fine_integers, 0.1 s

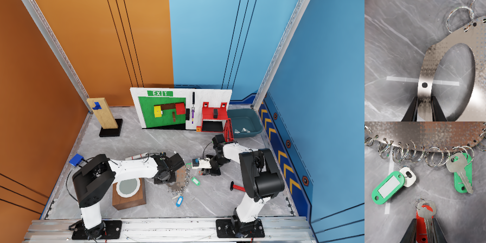R 257 -175 15, -4 47 -88, 100 7 0, 21. L 223 22 15, 22 0 -98, 10 -99 3, 20. Camera -123 -69 888, 64 0 -77, -1 -100 -1
25714,-17482,1477,-18637,-20072,-4663,2073,22273,2163,1472,31026,1616,3403,1955

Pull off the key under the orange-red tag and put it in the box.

25903,-17554,1685,-18717,-20150,-4694,0,21952,2548,1673,31155,1619,3427,780
